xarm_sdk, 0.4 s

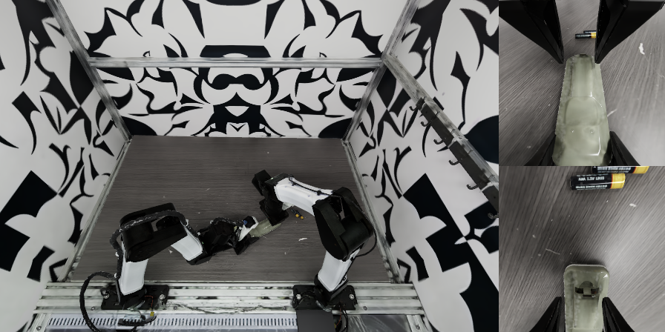R 266 -153 43, 5 -7 -100, -85 -52 -1, 38. L 218 -74 12, 43 -77 -48, -87 -49 0, 50. Camera -135 -49 871, 62 -1 -78, 0 -100 1
right.set_servo_cartesian([266.4, -153.1, 43.2, -179.5, -5.1, -58.6])
right.set_gripper_position(345)
left.set_servo_cartesian([217.8, -74.2, 12.3, -179.4, -61.3, -61.5])
left.set_gripper_position(445)

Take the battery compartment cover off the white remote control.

right.set_servo_cartesian([262.6, -155.0, 33.7, -180.0, -6.3, -59.0])
right.set_gripper_position(350)
left.set_servo_cartesian([217.8, -74.2, 12.4, -179.4, -61.3, -61.5])
left.set_gripper_position(344)
